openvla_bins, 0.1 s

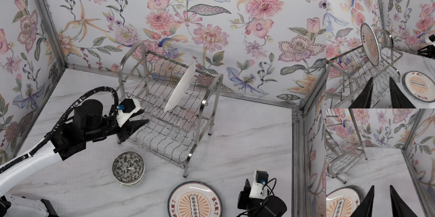R 295 247 1083, 13 -51 85, 99 11 -8, 32. L -63 27 1018, 85 -22 47, 42 82 -38, 33. Camera 1204, 0 -59 -80

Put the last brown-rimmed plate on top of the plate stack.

128 128 128 128 128 128 89 131 125 128 127 128 126 92
